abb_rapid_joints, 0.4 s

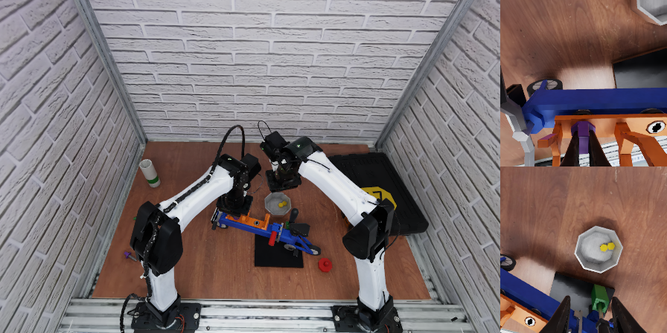R joints 39 119 126 -82 6 23, 360 -39 192, 24 6 -97, 25 -97 0, 39. L joints -35 105 95 -79 1 -19, 278 104 143, -1 -2 -100, -29 -96 2, 8. Camera -115 66 891, 63 -1 -78, 1 -100 2
T_ROB_R: MoveAbsJ [39.0,119.5,125.6,-82.2,6.5,23.5], vmax, fine, tool0;
T_ROB_R: g_MoveTo 38.9;
T_ROB_L: MoveAbsJ [-35.2,105.2,94.9,-79.3,1.1,-18.6], vmax, fine, tool0;
T_ROB_L: g_MoveTo 8.2;

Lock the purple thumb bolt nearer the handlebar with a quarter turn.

T_ROB_R: g_MoveTo 38.7;
T_ROB_L: MoveAbsJ [-35.1,105.4,94.6,-78.7,1.1,-19.1], vmax, fine, tool0;
T_ROB_L: g_MoveTo 0.0;
